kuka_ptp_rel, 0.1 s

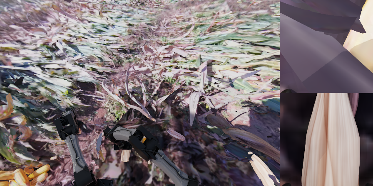R joints 59 149 111 -58 13 59, 261 114 81, 12 -21 -97, -1 -98 21, 84. L joints 36 167 129 -48 -7 -38, 409 572 -1, -4 14 -99, 95 -29 -8, 84. Camera -113 -19 1023, 70 5 -71, 6 -100 -1

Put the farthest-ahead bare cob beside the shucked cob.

R: GRIP(83.4)
L: PTP_REL {A1 -0.02, A2 0.37, A3 0.33, A4 0.62, A5 -0.07, A6 0.04}
L: GRIP(84.0)
